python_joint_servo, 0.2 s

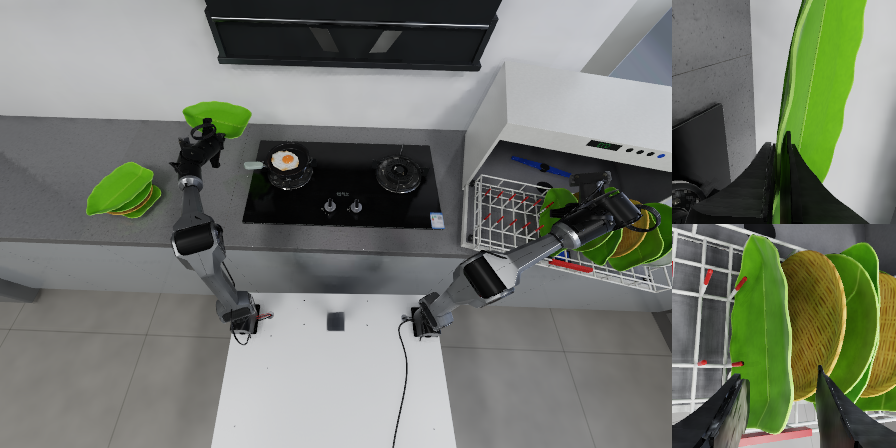R joints -66 87 -107 11 74 -56, 198 -625 262, 42 -52 -75, -24 -86 46, 39. L joints 20 102 -90 -54 30 -31, 526 395 184, 90 -7 -42, 42 -6 91, 4. Camera -177 6 865, 48 0 -88, 1 -100 1
right.servo_j([-1.147, 1.525, -1.867, 0.188, 1.298, -0.978])
right.gripper.move(0.039)
left.servo_j([0.346, 1.789, -1.572, -0.943, 0.523, -0.542])
left.gripper.move(0.004)

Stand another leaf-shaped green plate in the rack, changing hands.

right.servo_j([-1.076, 1.476, -1.782, 0.256, 1.268, -0.844])
right.gripper.move(0.040)
left.servo_j([0.292, 1.751, -1.585, -0.939, 0.591, -0.534])
left.gripper.move(0.000)
